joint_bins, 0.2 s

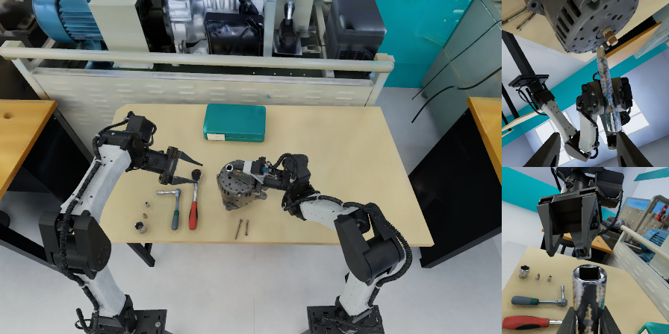R joints 25 103 55 50 -53 -20, 362 9 237, 21 98 2, 91 -20 37, 19. L joints -8 106 99 -71 62 -68, 352 111 249, -2 -89 -46, 81 -29 52, 46. Camera -99 -23 948, 56 -2 -83, -2 -100 1

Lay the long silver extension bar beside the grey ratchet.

133 133 125 141 130 130 0 126 127 125 136 129 119 125
